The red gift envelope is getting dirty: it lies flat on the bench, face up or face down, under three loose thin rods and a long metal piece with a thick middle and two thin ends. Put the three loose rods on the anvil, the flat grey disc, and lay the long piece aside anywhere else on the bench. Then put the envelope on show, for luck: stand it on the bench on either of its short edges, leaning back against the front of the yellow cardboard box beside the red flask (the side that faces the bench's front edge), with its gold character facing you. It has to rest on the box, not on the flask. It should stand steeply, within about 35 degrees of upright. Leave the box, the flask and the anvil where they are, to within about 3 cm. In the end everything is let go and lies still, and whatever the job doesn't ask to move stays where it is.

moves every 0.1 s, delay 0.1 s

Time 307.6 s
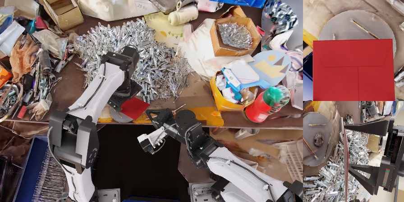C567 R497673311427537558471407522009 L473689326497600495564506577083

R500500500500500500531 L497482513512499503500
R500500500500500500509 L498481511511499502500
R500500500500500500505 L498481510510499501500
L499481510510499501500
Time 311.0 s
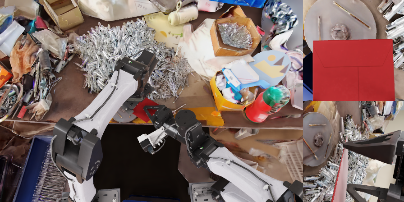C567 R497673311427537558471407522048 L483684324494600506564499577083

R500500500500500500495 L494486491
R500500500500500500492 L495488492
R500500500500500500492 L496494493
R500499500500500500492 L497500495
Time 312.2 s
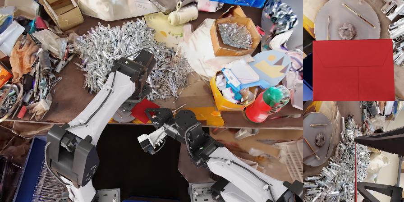C567 R497673311428537558470407523016 L482680322493600507563499577083

R499498501501500501494
R500498501501500501495
R500498501501500501495
R499498500501500501495
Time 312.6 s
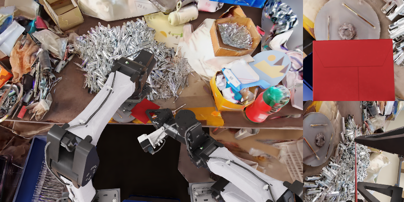C567 R497673311428537558471407523004 L482680322493600507563499577083

hold
hold
hold
hold
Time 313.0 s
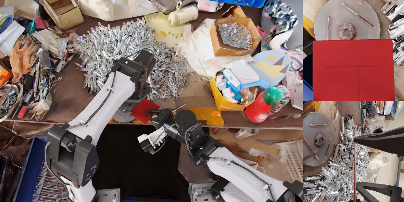C567 R497673311427537558471407523002 L482680322493600507563499577083

R500499501500500500506
hold
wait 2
L500501501500500500514
L500501501500500500509
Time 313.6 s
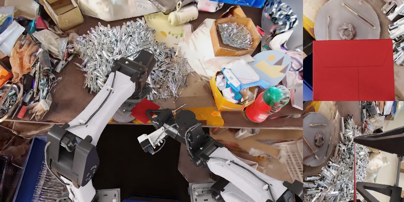C567 R497673311427537558471407523002 L482680322493600507563499577085

L500501501500500500506
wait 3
L500489500503500499500
L500477500507500497500
L499463498511500495500
L498450497514500493500
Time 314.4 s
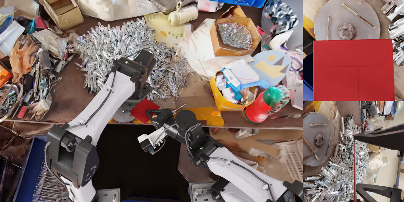C567 R497673311427537558471407523002 L482679322494599509563497577091

R511489501492505491500 L479450497513502495500
R522479503483510482500 L460458498509504497500
R534471503477515475500 L449472498507516505500
R545481500471518470500 L447482496507527511500
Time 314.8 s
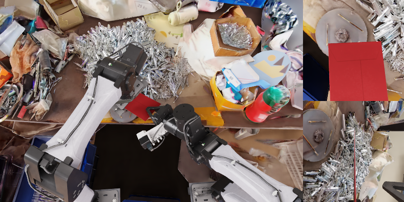C567 R498661314433545559465411529002 L473665323499598521564484575091

R557509494462522468500 L454488492508538516500
R563527490456524468500 L458487496511543517500
R566535488453527471500 L462485503513541516500
R567531486454528474500 L466483509514538514500
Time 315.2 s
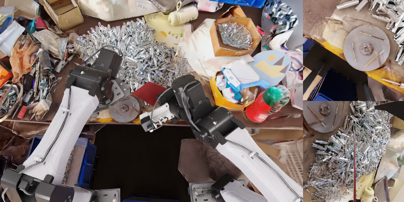C567 R511654318459575552457434561002 L459665317493597524587494549091

R567526484456529477500 L475484512514531511500
R565522482457529479500 L482486512512525509500
R569520479459529482500 L490488512511517506500
R572518477460529484500 L495488512510511503500
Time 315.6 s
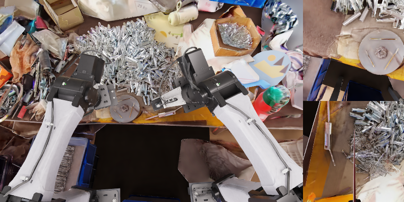C567 R528657321485594530471466590002 L452664317492595531597500525091

R581519473463530488500 L497489512509506501500
R585519471465530492500 L497489511508503500500
R582520472470526495500 L497489510508502500500
R573518476475522498500 L497489510508501499500
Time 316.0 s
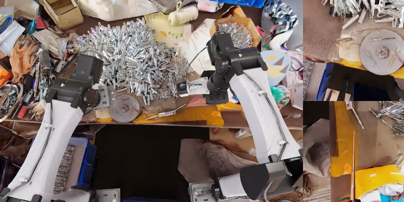C567 R555661320498600507504493600002 L452664318492594532598501520091

R557516481482513499500 L498490508507501499500
R546514485487506500500 L499493506505500499500
R531511487489501500500 L501497503
R522510488490499501500 L501500502
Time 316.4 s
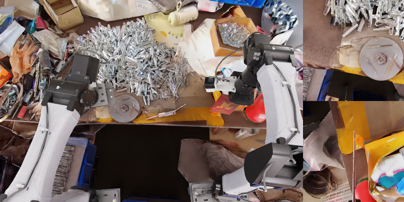C567 R571664319498600500519500598002 L451661320493592538598500520091

R511509489491498501500
R505507489492498501500
R502505489492497501500
R501505489492498501500
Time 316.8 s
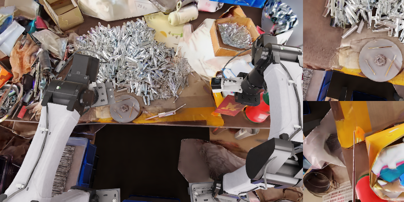C567 R575666318498600499520502598002 L451661320493592538598499520091

R501505490493498501500
R501505490493498501500
R500504490493499501500
R500503490494499500500
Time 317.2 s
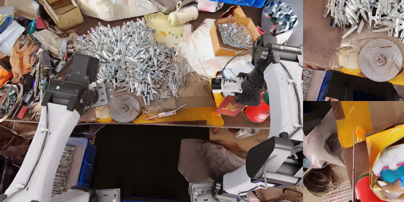C567 R575666318498600497518503598002 L451661320493592538598499520091

R499501491495500500500
R500499494
R500499496
hold
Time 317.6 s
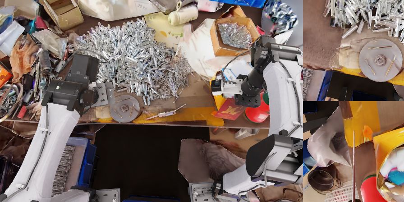C567 R575667316497600492518508598002 L451661320493592538598499520091

hold
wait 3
R506507504
R512513507499500500500
R516518509
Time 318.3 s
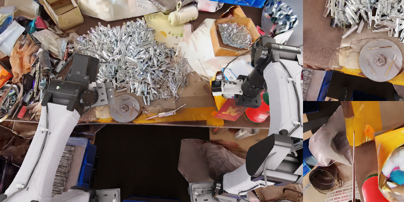C567 R576668316497600491519510598002 L451661320493592538598499520091

R516521511499499500500
R511520512
R506519510
R503519509
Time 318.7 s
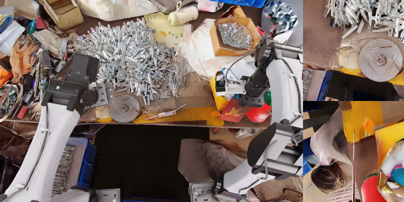C567 R580672318497599488519512597002 L451661320493592538598499520091

R502520506
R502517505
R502513504
R501510503
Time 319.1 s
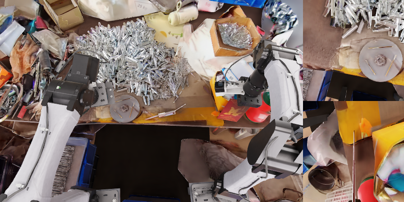C567 R580675319497599489518511598002 L451661320493592538598499520091

R501509502
R501506502
R500504502
R500504502
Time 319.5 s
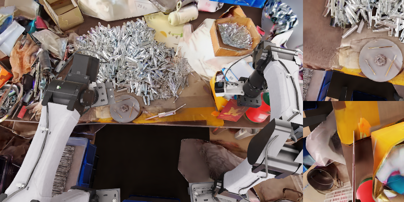C567 R581676319497599489518511598002 L451661320493592538598499520091

R500504501
R499504501
R499503501
R499503501
R499503501
R499503501
R499503501
R499503501
R499503501500500500514
R498503501500500501511
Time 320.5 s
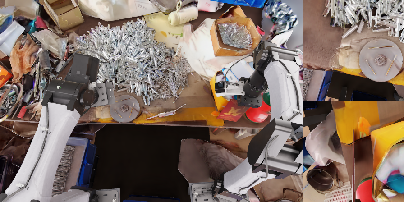C567 R581677319498599489518511598006 L451661320493592538598500520091

R498501501500500501506
R498498501
R498498500
R499498499
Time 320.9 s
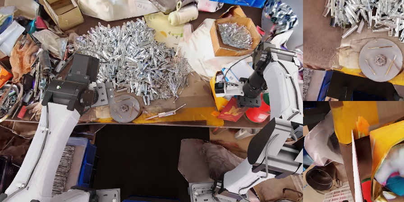C567 R581678319498599490518511598013 L451661320493592538598500520091

R499498504500500500509
R500498508500500500509
R501497512500500500506
R503495515
R502494514
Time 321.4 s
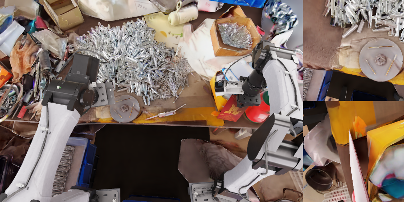C567 R582679322498599489518511598021 L451661320493592538598500520091

R501494511
R500494505
R499494500
R498482499502501500522
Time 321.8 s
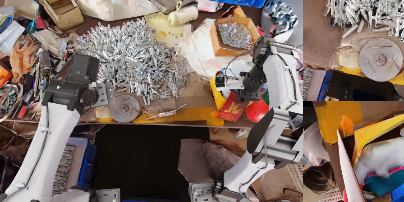C567 R583679326498600491518509598021 L451661320493592538598500520091

R499469500505500500522
R497458501508500499540
R495452499510500499540
R484454489511500499535
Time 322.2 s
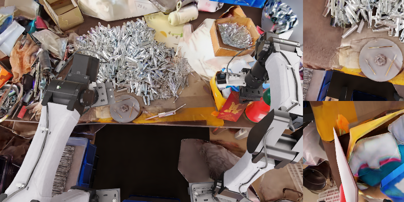C567 R584674328499600494518506598067 L451661320493592538598500520091

R474456481512500499515
R472464480511501499505
R475475480508502500500
R486486487504504501500
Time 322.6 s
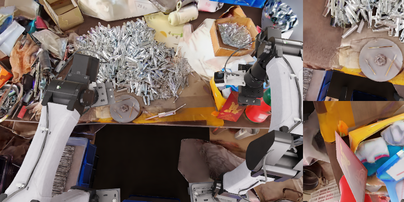C567 R577663324502600506515494599091 L451661320493592538598500520091

R493492492502504501500
R495493495502504501500
R496493495502503501500
R496493495502503501500
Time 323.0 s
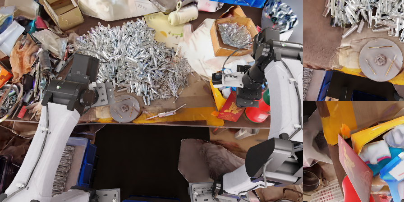C567 R576663324502600506516494599091 L451661320493592538598500520091

R496493495502503501500
R496493495502502501500
R496493496
R497495497
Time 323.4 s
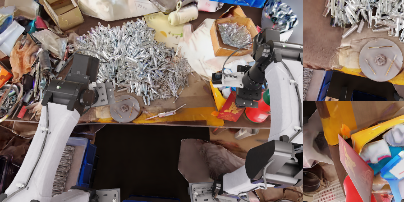C567 R576661323502600508518492598091 L451661320493592538598500520091

R498499498
R498501499
hold
hold
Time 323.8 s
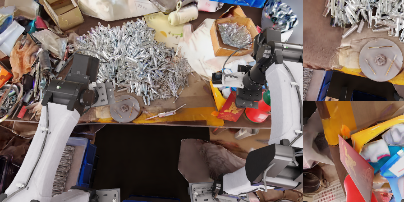C567 R575661323502600508518491598091 L451661320493592538598500520091

hold
hold
hold
hold
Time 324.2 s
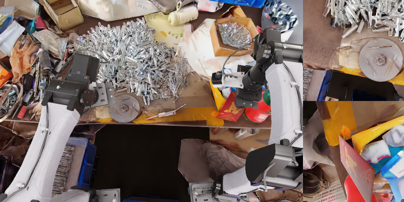C567 R575661322501600508519492598091 L451661320493592538598500520091

hold
hold
hold
hold
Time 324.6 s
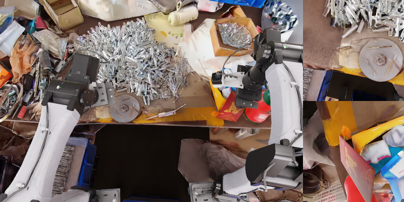C567 R575661322501600508518492598091 L451661320493592538598500520091

hold
hold
hold
hold
